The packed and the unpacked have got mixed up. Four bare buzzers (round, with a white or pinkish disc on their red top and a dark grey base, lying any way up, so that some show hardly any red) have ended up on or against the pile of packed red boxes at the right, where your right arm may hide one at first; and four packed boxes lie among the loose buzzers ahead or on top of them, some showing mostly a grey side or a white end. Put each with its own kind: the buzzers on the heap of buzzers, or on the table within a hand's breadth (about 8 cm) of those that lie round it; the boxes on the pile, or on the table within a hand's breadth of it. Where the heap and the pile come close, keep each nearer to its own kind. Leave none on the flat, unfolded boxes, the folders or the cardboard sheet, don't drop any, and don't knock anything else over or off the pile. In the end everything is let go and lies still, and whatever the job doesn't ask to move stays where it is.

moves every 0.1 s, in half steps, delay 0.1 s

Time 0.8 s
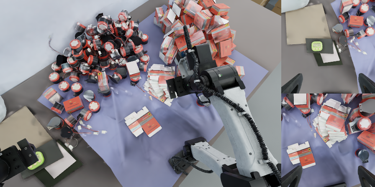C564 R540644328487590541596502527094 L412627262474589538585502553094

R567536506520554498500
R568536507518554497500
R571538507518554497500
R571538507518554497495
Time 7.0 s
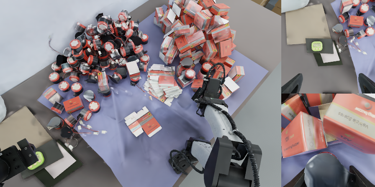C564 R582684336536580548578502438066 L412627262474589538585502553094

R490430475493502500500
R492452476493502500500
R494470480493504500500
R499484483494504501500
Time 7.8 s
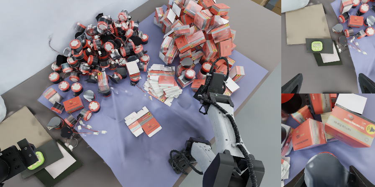C564 R580678333535583544579499438066 L412627262474589538585502553094

R503486499
R503494499
R502498497
hold
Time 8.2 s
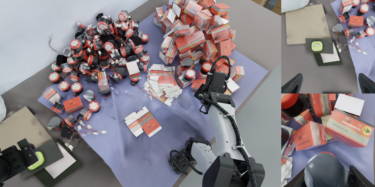C564 R580676333535582545578500438066 L412627262474589538585502553094

hold
R503498502
hold
hold
R491494504
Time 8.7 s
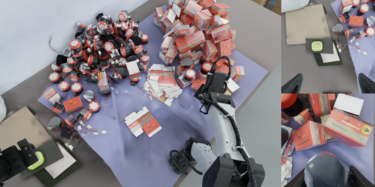C564 R581676332535582544578500437066 L412627262474589538585502553094

R478490505499496497500
R457484508501492498500
R444484507498492499500
R431482504497492501500
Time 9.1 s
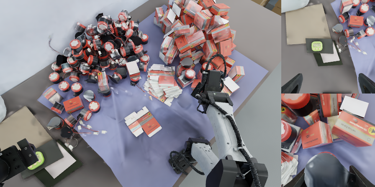C564 R575673334534581547581500441066 L412627262474589538585502553094

R428482502497494501500
R429490500496496500500
R430500499492496497500
R430508499490498496500
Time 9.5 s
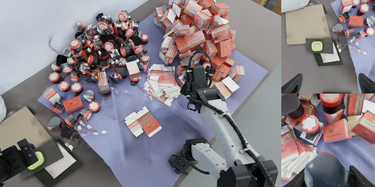C564 R561668337529580552586502449066 L412627262474589538585502553094

R431508501490498496500
R432508503492498497500
R432510503493498496500
R432514503493496496500
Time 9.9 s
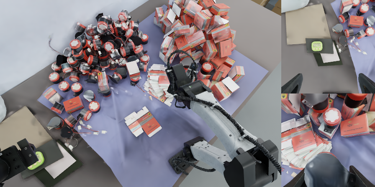C564 R547667339525581553589502455066 L412627262474589538585502553094

R431516504494496494500
R433520505494496494500
R430522506494494494500
R432524507493494493500
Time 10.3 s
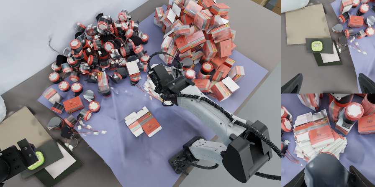C564 R533668341521581554592502462066 L412627262474589538585502553094

R431524509495494492500
R431524509495492492500
R429524508495492492500
R430524510495492492500
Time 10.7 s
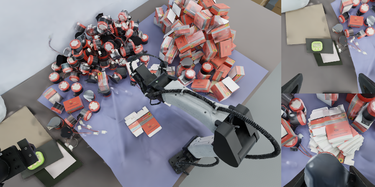C564 R519669342517582555595502468066 L412627262474589538585502553094

R427526511495492492500
R430534510496490491500
R432542511496486491500
R444562510498492492500
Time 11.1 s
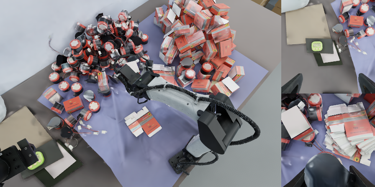C564 R505671344514582555597501475066 L412627262474589538585502553094

R455572512499496494500
R470560510
R484560511
R492558509
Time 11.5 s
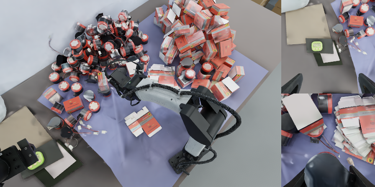C564 R498678345513583554598499478066 L412627262474589538585502553094

R499564506
R506572499498502492500
R509570496498502492500
R509562496498500492500
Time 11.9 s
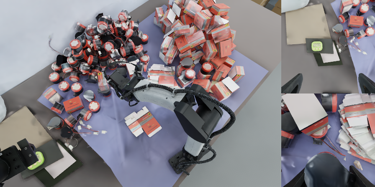C564 R496683346512582556598501478066 L412627262474589538585502553094

R512556496498500492500
R514554497498500492500
R515554495498500492500
R516558493496500491500
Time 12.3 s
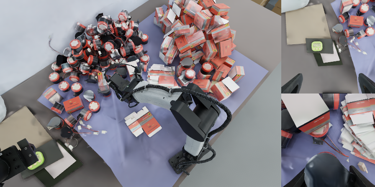C564 R495686346511582556597502478066 L412627262474589538585502553094

R516556493497500489500
R516548493497500489500
R517544492497500489500
R517538492496500491500
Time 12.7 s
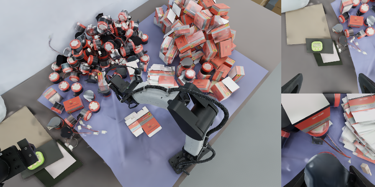C564 R495688346511582557597502478066 L412627262474589538585502553094

R520538491495500490500
R520538491495500490500
R520538491495500490500
R517534492495500490500
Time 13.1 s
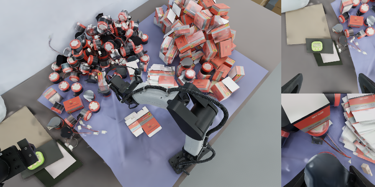C564 R496689346512582556598501478066 L412627262474589538585502553094

R511520497497500493500
R504506500
hold
hold
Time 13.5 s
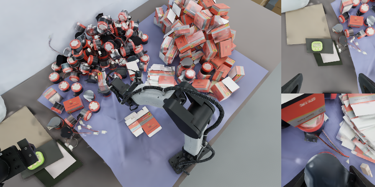C564 R497693345514582555597498478066 L412627262474589538585502553094

hold
R502500501500500500514
R502500501500500500512
R500500500500500500508
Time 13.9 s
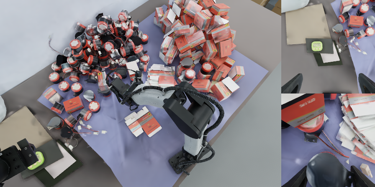C564 R497693345514582555597498478074 L412627262474589538585502553094

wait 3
R500478493
R498456485
R497430479
R493404474
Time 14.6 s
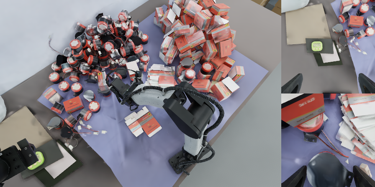C564 R497693345515582555597497478078 L412627262474589538585502553094

R489384491497494505500
R495382504491488504500
R500394519480478502500
R504406524471468501500
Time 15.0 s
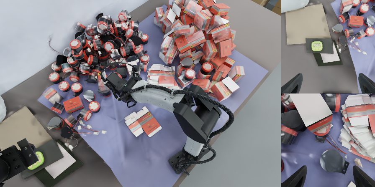C564 R494679346512582556598499481078 L412627262474589538585502553094

R503420530464460501500
R498428529461454499500
R489452536457450497500
R488482538455450493500
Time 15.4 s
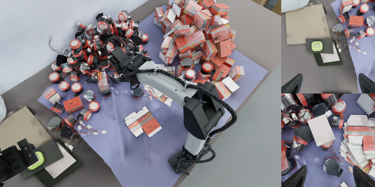C564 R494663356503587550600500494078 L412627262474589538585502553094

R492508514459458493500
R493520503461462494500
R492516497466464498500
R486512510469468500500
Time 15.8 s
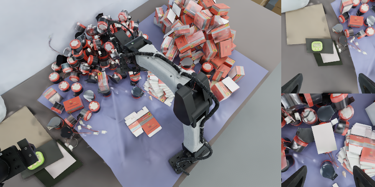C564 R494663364501593537599495511078 L412627262474589538585502553094

R491510511473472502500
R492512502476476501500
R493512493477480502500
R492512490479482503500
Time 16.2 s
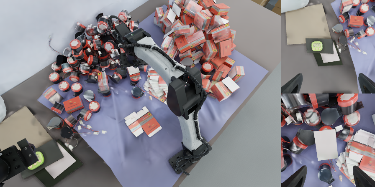C564 R493665369499595531598494521078 L412627262474589538585502553094

R490512494481484504500
R492512495481486504500
R492512497481486504500
R493508493483488504500
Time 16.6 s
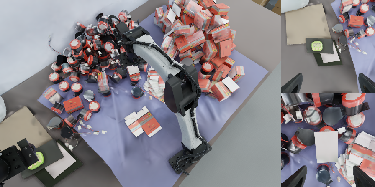C564 R493667371499596527596494527078 L412627262474589538585502553094

R494504487485490505500
R494500482487494506500
R492498483489496507500
R493498484489496507500
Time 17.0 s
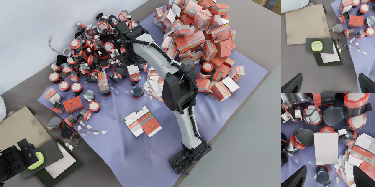C564 R493668372499597525595493530078 L412627262474589538585502553094

R493498484489496507500
R494498487490496505500
R495500492492498505500
R497504493
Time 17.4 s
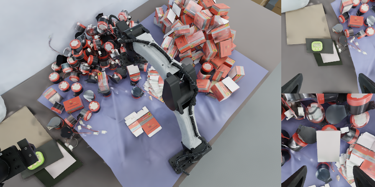C564 R492668370497597522595496531078 L412627262474589538585502553094

R499504494
hold
hold
hold
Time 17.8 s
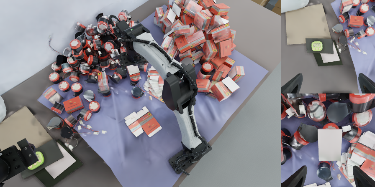C564 R492668369496598520595498531078 L412627262474589538585502553094

hold
R501522506
R501542510499500502500
R501562513
R497570520
R489568529506500506500
R483566532507500507500
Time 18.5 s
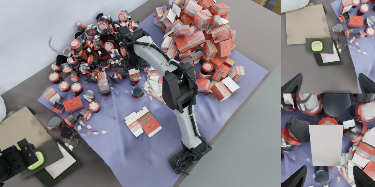C564 R494676368499599515595497531078 L412627262474589538585502553094

R483556532509500508500
R484546530509500508500
R487528525510500506500
R487514520508500505500
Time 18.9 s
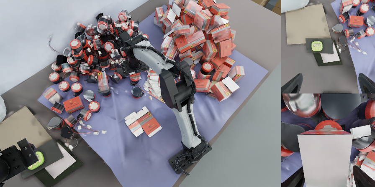C564 R494685370498599515595497531078 L412627262474589538585502553094

R489508517508500505495
R492506514507500504495
R493506512505500503490
R494508510505500503490
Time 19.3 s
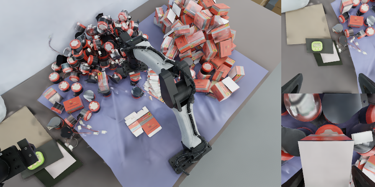C564 R493685372496598517595498531072 L412627262474589538585502553094

R495506508503500502490
R497506505503500502490
R497500505502500501490
R499500502502500501490
